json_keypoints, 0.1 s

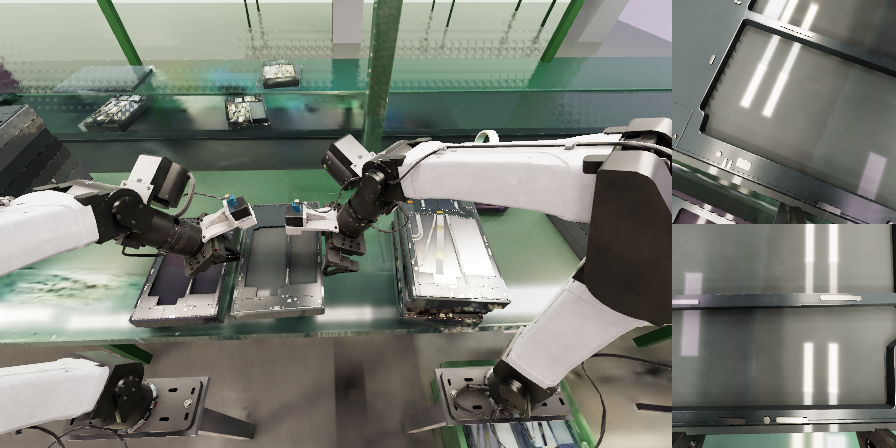R 242 -9 99, 0 47 -88, 100 3 1, 94. L 233 167 100, 20 -53 -83, -93 -37 1, 0. Camera -71 -17 557, 64 -3 -77, -3 -100 1
{"right": {"points": [241.9, -65.8, 204.9, 184.6, -11.0, 98.2, 298.8, -7.8, 99.7]}, "left": {"points": [208.8, 229.7, 199.0, 223.5, 162.8, 100.0, 242.1, 170.2, 99.8]}}

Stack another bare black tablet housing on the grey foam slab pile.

{"right": {"points": [243.2, -31.0, 224.9, 185.9, 30.1, 121.7, 300.4, 33.2, 123.4]}, "left": {"points": [203.8, 251.9, 215.6, 209.6, 178.7, 120.2, 228.5, 184.9, 118.7]}}
